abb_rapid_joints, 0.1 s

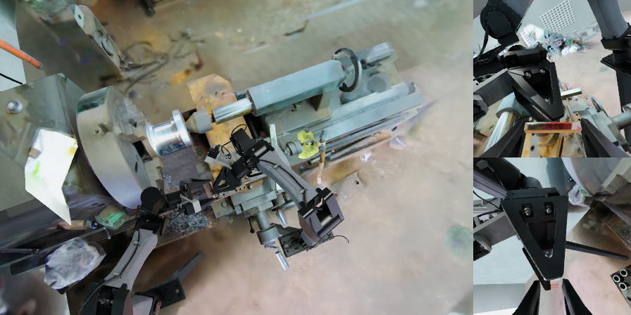R joints 17 105 81 -60 -72 -18, 286 -49 1285, -25 92 -30, 47 -16 -87, 26. L joints -31 99 51 35 63 39, 285 -28 1286, -7 -99 -12, -88 12 -46, 63. Camera 172 -91 2098, 23 -7 -97, -35 -94 -1
T_ROB_R: MoveAbsJ [17.2,105.1,80.9,-59.6,-71.5,-18.3], vmax, fine, tool0;
T_ROB_R: g_MoveTo 26.3;
T_ROB_L: MoveAbsJ [-30.6,99.1,51.4,35.3,62.8,38.7], vmax, fine, tool0;
T_ROB_L: g_MoveTo 63.2;

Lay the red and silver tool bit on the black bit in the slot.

T_ROB_R: MoveAbsJ [13.3,106.1,83.2,-67.2,-71.3,-26.0], vmax, fine, tool0;
T_ROB_R: g_MoveTo 27.3;
T_ROB_L: g_MoveTo 45.0;
